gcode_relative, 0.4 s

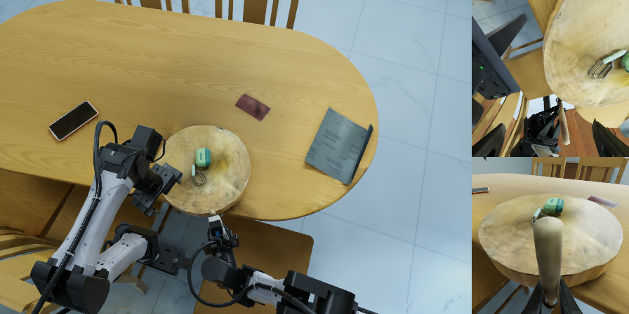R 145 149 59, 81 53 -26, 55 -83 2, 15. L 144 277 162, 3 -23 -97, 96 -25 9, 87. Camera -4 32 967, 36 12 -92, 32 -95 0

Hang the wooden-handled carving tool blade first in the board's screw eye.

T1 G91 G1 X1.1 Y0.8 Z-11.4 A0.5 B-0.6 C-0.1 S0.5
T2 G91 G1 X0.0 Y0.0 Z0.0 A0.0 B0.0 C0.0 S87.4
